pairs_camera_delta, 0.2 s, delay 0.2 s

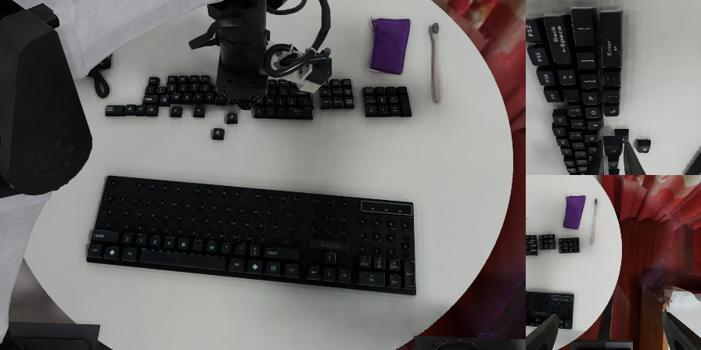R 353 -123 314, 1 -4 100, 100 4 -1, 92. L -25 -115 590, 0 42 91, -5 91 -42, 16. Camera 535, -2 -42 -91

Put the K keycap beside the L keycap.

R: position x=+0 y=+0 z=+0 rotation rx=+0.1 ry=+0.0 rz=-0.1 | L: position x=+0 y=+3 z=+6 rotation rx=-0.2 ry=-0.3 rz=-0.3 grip=-3
